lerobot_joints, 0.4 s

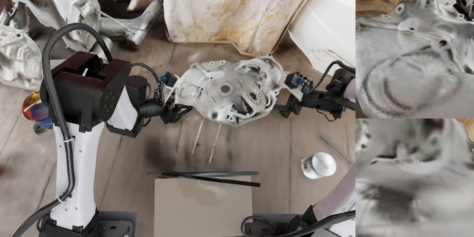R joints -28 140 74 -14 -57 -93, 427 -293 24, 48 70 -52, 87 -43 23, 92. L joints -13 142 48 58 49 7, 386 9 25, 35 -86 -38, -82 -48 32, 58. Camera 62 27 684, 37 0 -93, 1 -100 0
{"right_j1.pos": -27.9, "right_j2.pos": 140.2, "right_j3.pos": 74.4, "right_j4.pos": -14.4, "right_j5.pos": -57.5, "right_j6.pos": -93.5, "right_grip.pos": 100, "left_j1.pos": -13.1, "left_j2.pos": 142.0, "left_j3.pos": 48.3, "left_j4.pos": 58.4, "left_j5.pos": 49.5, "left_j6.pos": 7.3, "left_grip.pos": 63}

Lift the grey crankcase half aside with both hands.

{"right_j1.pos": -26.9, "right_j2.pos": 140.5, "right_j3.pos": 75.8, "right_j4.pos": -16.2, "right_j5.pos": -59.6, "right_j6.pos": -95.0, "right_grip.pos": 100, "left_j1.pos": -13.1, "left_j2.pos": 142.4, "left_j3.pos": 48.2, "left_j4.pos": 58.4, "left_j5.pos": 49.3, "left_j6.pos": 7.1, "left_grip.pos": 62}
